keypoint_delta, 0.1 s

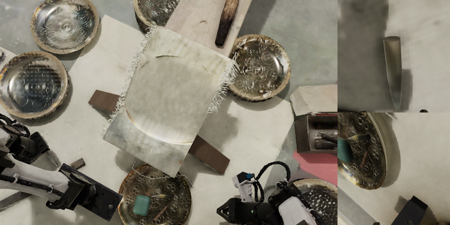R 165 904 -104, -61 79 -6, 78 59 -22, 22. L -442 978 80, 0 100 -6, 78 4 63, 44. Camera 1039, 0 98 22, 100 0 0

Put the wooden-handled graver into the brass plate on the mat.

R500500500496497501503502499 L493506502495498512507502512
